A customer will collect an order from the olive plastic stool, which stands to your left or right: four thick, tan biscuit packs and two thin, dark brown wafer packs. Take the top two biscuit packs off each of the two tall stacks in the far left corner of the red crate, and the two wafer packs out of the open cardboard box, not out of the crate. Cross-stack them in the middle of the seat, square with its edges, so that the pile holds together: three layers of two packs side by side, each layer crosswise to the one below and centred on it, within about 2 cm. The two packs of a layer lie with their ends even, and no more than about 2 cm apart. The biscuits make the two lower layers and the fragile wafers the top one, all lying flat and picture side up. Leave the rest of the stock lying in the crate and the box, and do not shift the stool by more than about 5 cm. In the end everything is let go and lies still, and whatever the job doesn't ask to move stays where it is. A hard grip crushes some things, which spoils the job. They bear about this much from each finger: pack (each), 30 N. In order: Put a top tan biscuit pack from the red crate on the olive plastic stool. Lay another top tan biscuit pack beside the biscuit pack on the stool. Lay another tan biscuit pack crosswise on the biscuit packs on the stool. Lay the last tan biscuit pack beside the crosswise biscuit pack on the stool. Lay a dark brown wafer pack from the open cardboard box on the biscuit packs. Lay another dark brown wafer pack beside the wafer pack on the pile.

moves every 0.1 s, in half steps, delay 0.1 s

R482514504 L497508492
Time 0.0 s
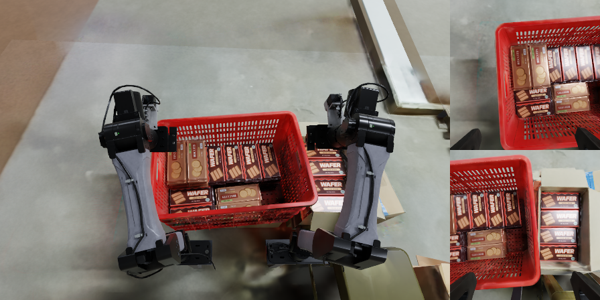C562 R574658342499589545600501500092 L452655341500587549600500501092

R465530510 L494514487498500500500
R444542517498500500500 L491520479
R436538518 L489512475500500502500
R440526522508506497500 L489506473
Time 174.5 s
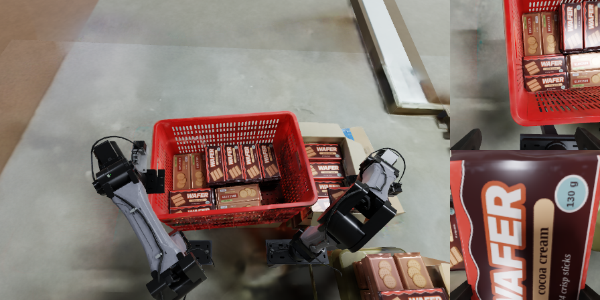C562 R621716311523597493496494400077 L441679318499593536600500503092

R549430472513488478500
R554428463513488476500
R560422446513490474500
R558426464513492472500
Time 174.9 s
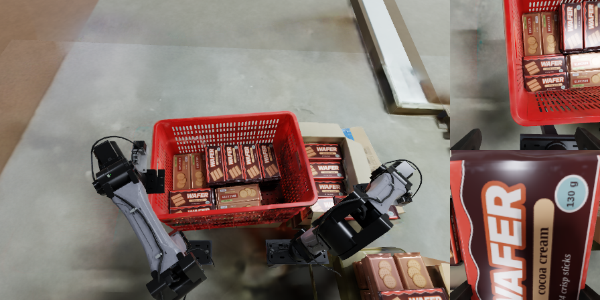C562 R623713302520598494497494400077 L441679318499593536600500503092

R556426467512488470500
R561426460512488470500
R570418447512490468500
R568420461510490466500
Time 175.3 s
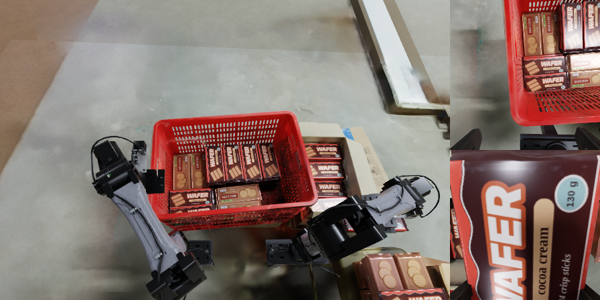C562 R625710291517598495497496400077 L441679318499593536600500503092

R572418463510488465500
R577416456509488463500
R583414439507490463500
R577418452505490461500
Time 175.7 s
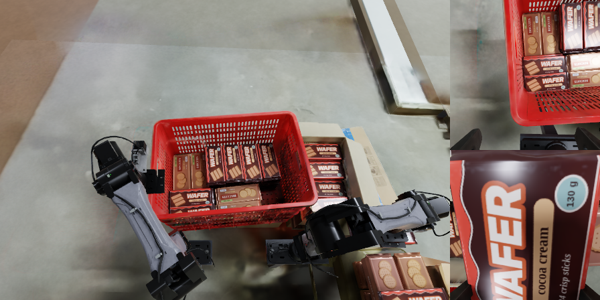C562 R628708281516599498497498400077 L441679318499593536600500503092

R577424452503486461500
R576432444501486464500
R582432429501488464500
R579436442499490464500
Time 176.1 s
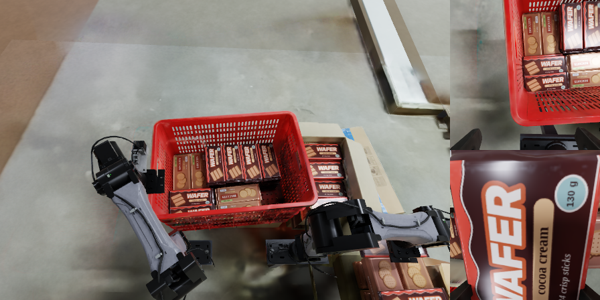C562 R631705272518598500497501400077 L441679318499593536600500503092

R580454444497488464500
R578466444498486466500
R583470439495488464500
R585468439493490463500
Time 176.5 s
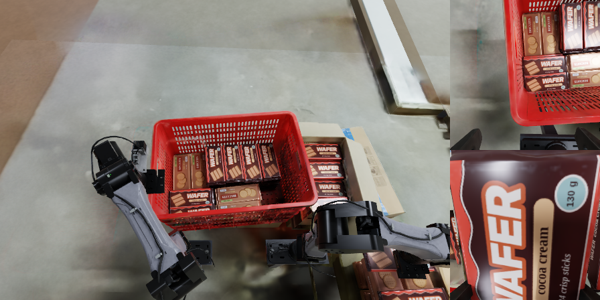C562 R631707263514599503498503400077 L441679318499593536600500503092

R588470459491490459500
R585472471491490457500
R580476478491492457500
R572480481491494461500
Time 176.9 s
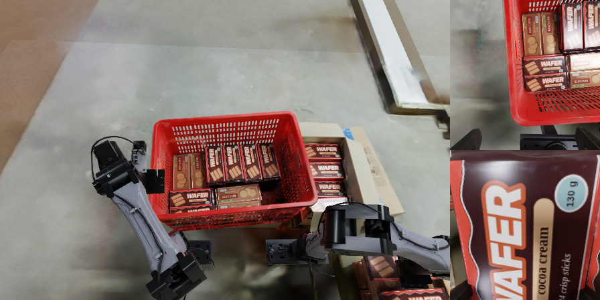C562 R634710260516599504501504400077 L441679318499593536600500503092

R568480479491496463500
R572476479491496463500
R572476479491496463500
R570478479491496463500
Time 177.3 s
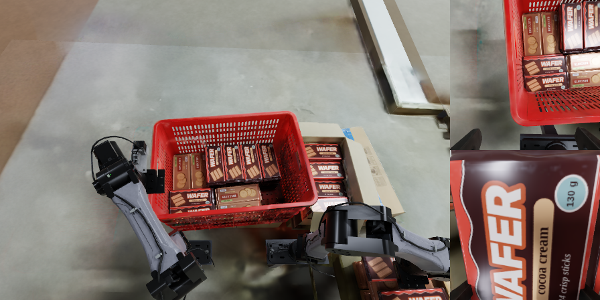C562 R634713260516599504502504400077 L441679318499593536600500503092

R568476479491498463500
R568470479491498463500
R570464479491498463500
R570460479491498463500
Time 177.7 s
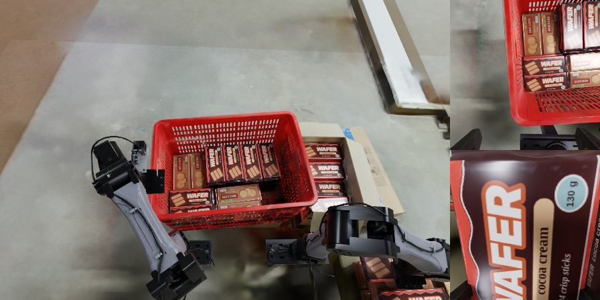C562 R634715260517598504502504400077 L441679318499593536600500503092

R568460481492498465500
R566462482492498465500
R562462482492498467500
R557464485492498471500
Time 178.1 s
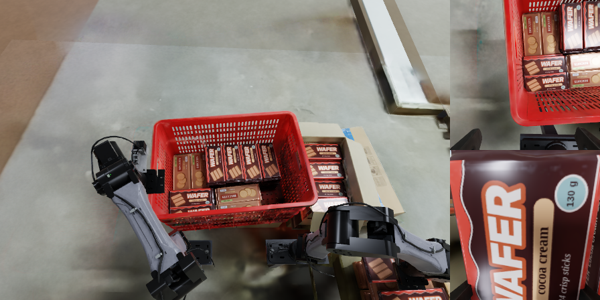C562 R636715259521598504502503400077 L441679318499593536600500503092

R547466488493498475500
R539468491495500478500
R531472492496500482500
R522478495497500488500
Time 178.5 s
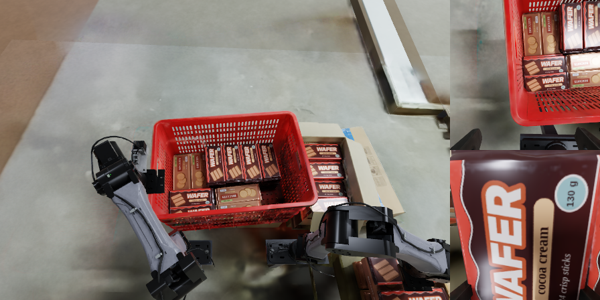C562 R640712258529596502503501400077 L441679318499593536600500503092

R514486496499500494500
R504496499
hold
R496504501
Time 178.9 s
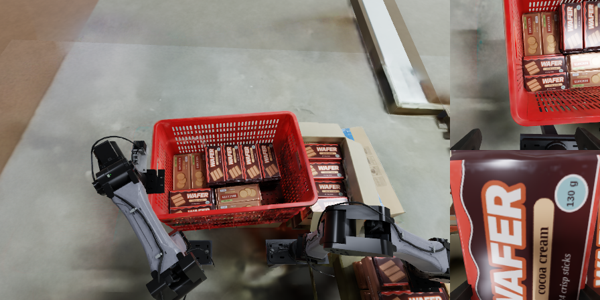C562 R643710257532595501503500400077 L441679318499593536600500503092

R496504501
R496504501
R496504501
R496504501
R496502501
R496502501
R496504501
R496504501
R496502501
R496502501
R503504496499500508500
R509504489498502514500
R510510487497502523500
R502524484498504529500
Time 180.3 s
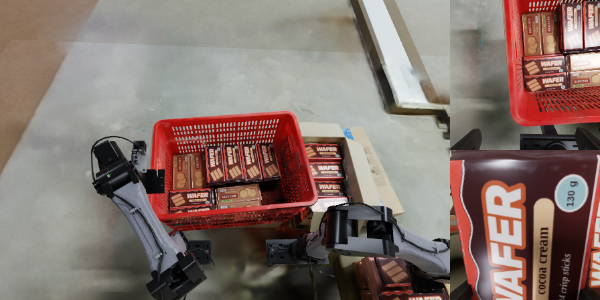C562 R645708257531595502503501400077 L441679318499593536600500503092

R488536487498504529500
R481542490497504527500
R475546491497502523500
R473550493497502521500
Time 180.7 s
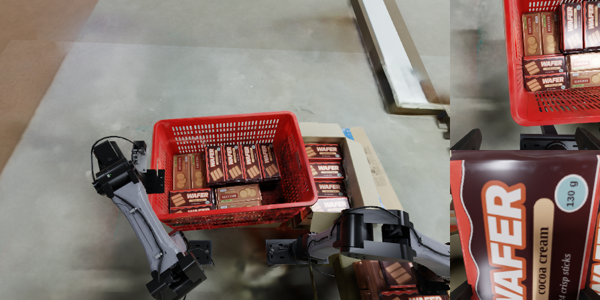C562 R646712256523597503503502400077 L441679318499593536600500503092

R477546493496502517500
R477548493496502515500
R475548495496502515500
R479544493496502513500
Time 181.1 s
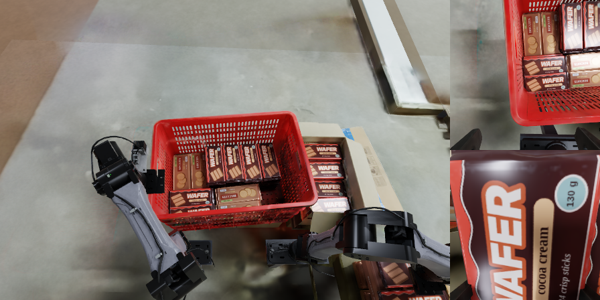C562 R645714256520598504503503400077 L441679318499593536600500503092

R485538492493502511500
R487534492493502511500
R487532492493502511500
R485532492495502511500
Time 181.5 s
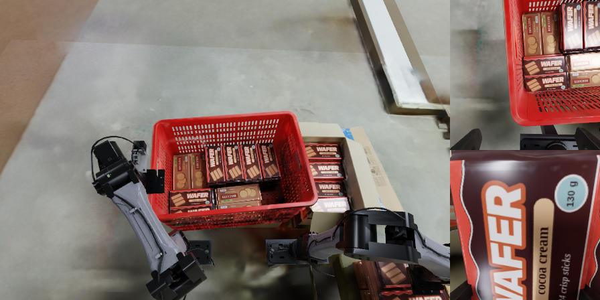C562 R644715256520598503503503400077 L441679318499593536600500503092

R485532494495502511500
R487528496495502509500
R491516495497502506514
R498504496498502502509
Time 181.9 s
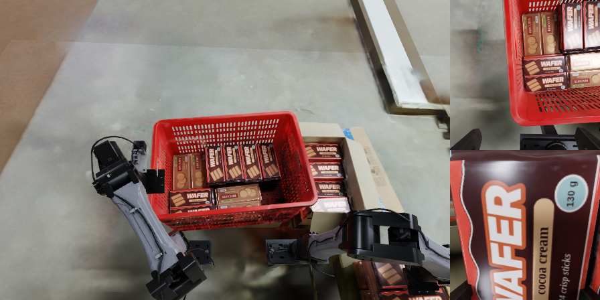C562 R643719255516599501502501400081 L441679318499593536600500503092

hold
hold
hold
hold
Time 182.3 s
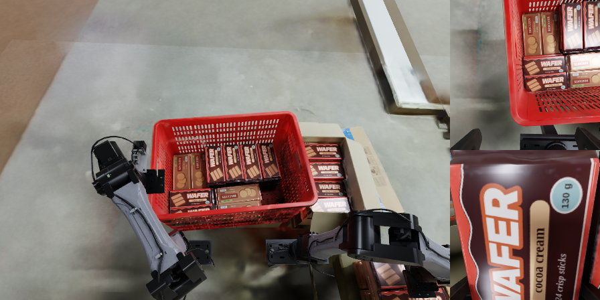C562 R643719255516599500502500400086 L441679318499593536600500503092

hold
R498488502
R498478502
R500466502
R502456500
R498438500
R492424503
R488396503500500502507
